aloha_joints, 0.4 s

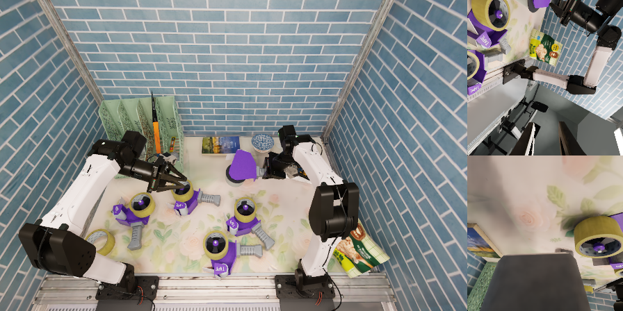R joints 7 104 91 -65 -24 99, 376 -188 158, 14 43 -89, -99 2 -14, 32. L joints -10 87 88 -84 69 -30, 233 101 319, -12 -93 -35, 33 -37 87, 26. Camera -124 -48 880, 64 -1 -77, -1 -100 1
[-0.177, 1.512, 1.537, -1.463, 1.212, -0.525, 0.28, 0.126, 1.824, 1.594, -1.127, -0.417, 1.728, 0.35]

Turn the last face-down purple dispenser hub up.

[-0.191, 1.499, 1.522, -1.463, 1.219, -0.514, 0.29, 0.059, 1.516, 1.416, -0.955, -0.629, 1.409, 0.00]
